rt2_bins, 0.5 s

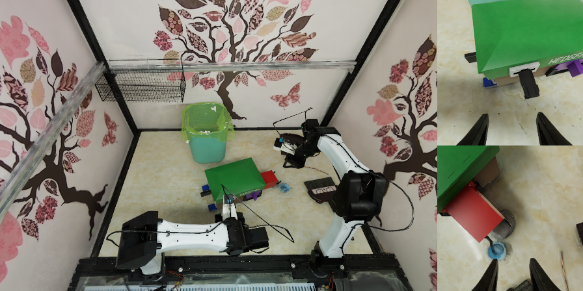R 387 -245 154, 17 36 -92, 89 -45 -2, 36. L 161 32 133, 75 6 -66, 6 -100 -3, 54. Camera -124 62 889, 64 0 -76, -2 -100 -1

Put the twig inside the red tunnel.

0 137 82 119 121 132 124 156 130 163 141 128 141 95 105
